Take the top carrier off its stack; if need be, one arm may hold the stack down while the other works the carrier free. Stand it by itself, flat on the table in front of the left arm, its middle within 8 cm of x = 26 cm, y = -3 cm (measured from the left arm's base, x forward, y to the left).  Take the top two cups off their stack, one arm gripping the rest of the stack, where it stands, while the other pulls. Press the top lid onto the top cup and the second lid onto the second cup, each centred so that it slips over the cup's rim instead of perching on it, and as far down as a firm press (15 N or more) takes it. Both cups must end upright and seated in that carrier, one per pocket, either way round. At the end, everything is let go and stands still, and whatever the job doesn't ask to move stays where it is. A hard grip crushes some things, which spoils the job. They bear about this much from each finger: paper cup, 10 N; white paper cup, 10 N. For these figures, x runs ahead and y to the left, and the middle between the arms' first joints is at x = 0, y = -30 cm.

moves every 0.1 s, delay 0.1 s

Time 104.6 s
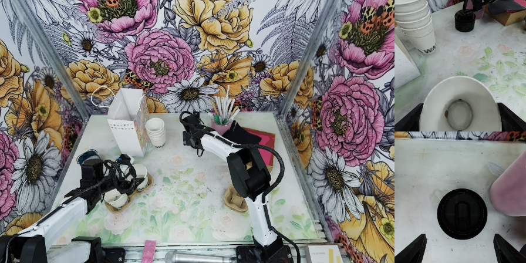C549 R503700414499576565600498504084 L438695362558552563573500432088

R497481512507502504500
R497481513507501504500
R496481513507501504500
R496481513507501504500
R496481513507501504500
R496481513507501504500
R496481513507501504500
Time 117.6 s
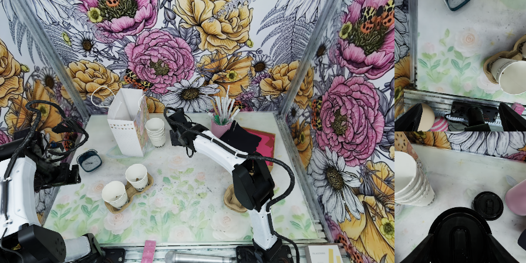C549 R487680401486574566597499523066 L385669337495599516598502517094

R465466471502479503490
R463467464502479504490
R466470461502481504490
R468472460502482504490
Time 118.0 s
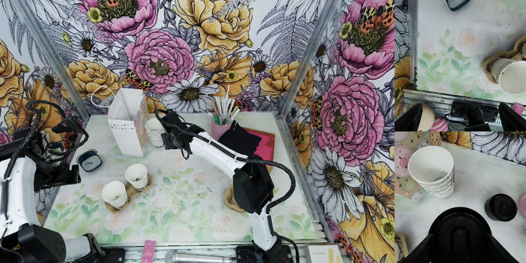C549 R477675394475574562592498539066 L385669337495599516598502517094

R476477468501486503490
R480483466501488503490
R482488462500489502490
R480488456500489502490
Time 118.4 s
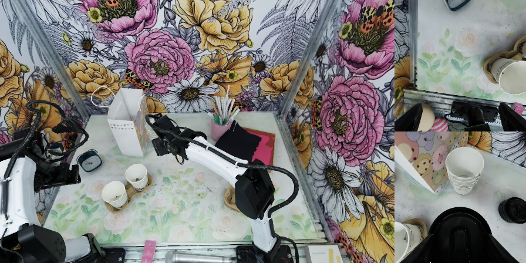C549 R469672385467573559586499550066 L385669337495599516598502517094

R482487463501490503490
R483488463501491503490
R485490463501492503490
R482489459501491503490
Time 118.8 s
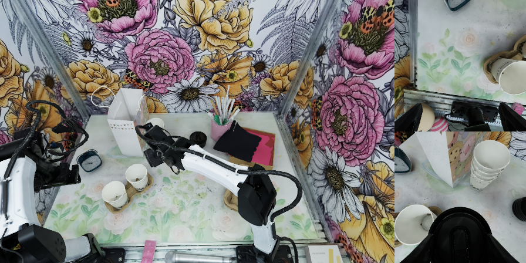C549 R462672373461574555581499559066 L385669337495599516598502517094

R485487467501493504490
R484486466501493504490
R485487466501494504490
R483488461501494504490
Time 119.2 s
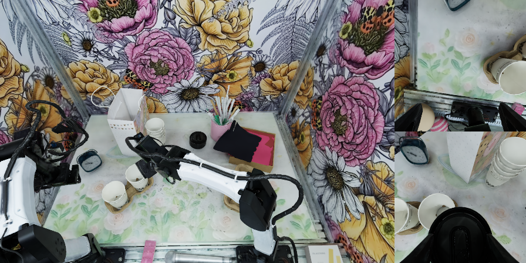C549 R456672362457574551575498566066 L385669337495599516598502517094

R487488467501495504490
R487488466501494504490
R487488467501495504490
R485488463501494504490
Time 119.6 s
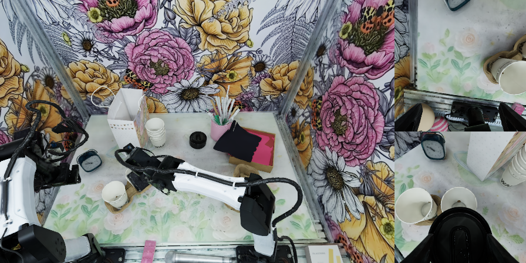C549 R449672351453574548570498571066 L385669337495599516598502517094

R488488469500495504490
R485489468500494503490
R483490469500495503490
R479490467500494503490
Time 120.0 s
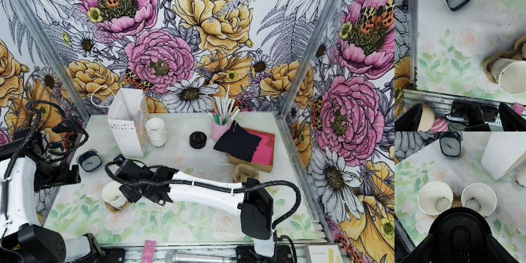C549 R444671340449574545565499576066 L385669337495599516598502517094

R480492472500495503490
R479502486500497502490
R482510500
R481511506499500500490
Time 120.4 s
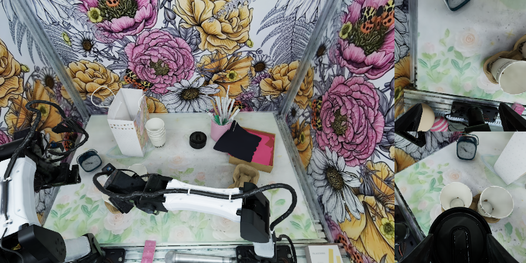C549 R438670332445572542560499580066 L385669337495599516598502517094

R482507507
R484502506500499503490
R488500505
R489500505
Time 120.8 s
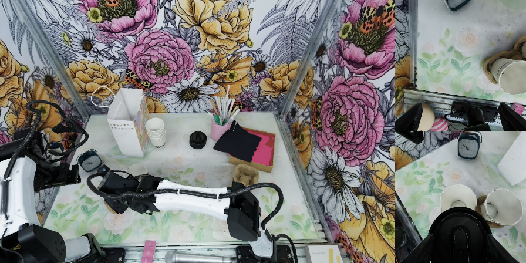C549 R434673333446573542560499580066 L385669337495599516598502517094

R487500505500499503490
R486500505500498503490
R486500504500498503490
R488499503500498503490
